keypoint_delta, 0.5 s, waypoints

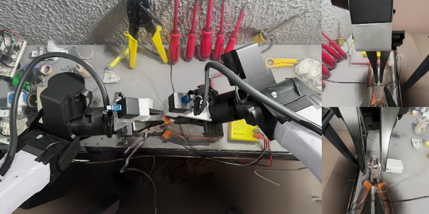R 14 508 80, -78 62 -9, -6 7 100, 3. L -33 474 80, 95 31 9, 11 -2 -99, 16. Camera 609, -5 98 21, 100 5 0

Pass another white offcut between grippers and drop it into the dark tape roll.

R492482501494492505493489496 L500500500500500496500500505
